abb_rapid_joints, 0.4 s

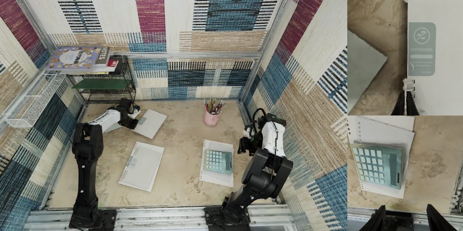R joints -32 94 78 -78 -10 -24, 250 -421 143, 1 17 -99, -13 -98 -17, 60. L joints -11 132 103 -41 5 14, 511 185 28, 31 -16 -94, -45 -89 0, 5. Camera -116 -61 905, 63 -1 -78, -2 -100 0
T_ROB_R: MoveAbsJ [-31.6,93.7,78.3,-78.4,-9.6,-23.9], vmax, fine, tool0;
T_ROB_R: g_MoveTo 59.6;
T_ROB_L: MoveAbsJ [-11.5,131.6,102.9,-40.6,5.3,14.5], vmax, fine, tool0;
T_ROB_L: g_MoveTo 4.8;

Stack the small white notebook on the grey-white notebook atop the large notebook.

T_ROB_R: g_MoveTo 59.8;
T_ROB_L: MoveAbsJ [-11.5,130.3,103.7,-40.4,5.8,14.1], vmax, fine, tool0;
T_ROB_L: g_MoveTo 0.0;
